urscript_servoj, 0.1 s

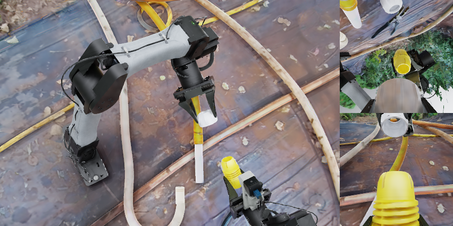R joints -6 113 74 -65 -70 -104, 335 -73 141, 2 94 -33, 100 -3 -1, 42. L joints 8 113 90 -87 62 -45, 339 94 188, -3 -90 -43, 91 -20 36, 46. Camera 150 -75 1003, 13 25 -96, 89 -45 0
servoj([-0.1107, 1.9654, 1.2970, -1.1421, -1.2249, -1.8135]) # right
rq_move(139) # right
servoj([0.1429, 1.9772, 1.5729, -1.5146, 1.0902, -0.7806]) # left
rq_move(127) # left

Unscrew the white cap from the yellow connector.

servoj([-0.1201, 1.9936, 1.3135, -1.1458, -1.1997, -1.8235]) # right
rq_move(255) # right
servoj([0.1847, 2.0166, 1.6144, -1.5589, 1.0508, -0.7189]) # left
rq_move(255) # left
